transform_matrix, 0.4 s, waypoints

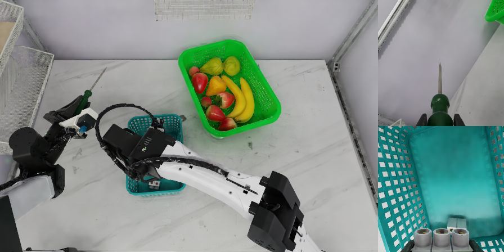R 272 126 117, 31 12 -94, -15 -97 -17, 48. L 414 307 209, 94 -35 -2, -22 -54 -81, 22. Camera 23 18 799, 48 0 -88, 0 -100 1
right matrix: 0.939 -0.151 0.308 0.272 -0.195 -0.974 0.116 0.126 0.283 -0.169 -0.944 0.117; gripper: 0.048
left matrix: -0.272 -0.221 0.937 0.414 -0.766 -0.539 -0.349 0.307 0.582 -0.813 -0.023 0.209; gripper: 0.022

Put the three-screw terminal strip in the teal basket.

right matrix: 0.956 -0.178 0.235 0.277 -0.169 -0.984 -0.058 0.102 0.241 0.016 -0.970 0.055; gripper: 0.002
left gripper: 0.000
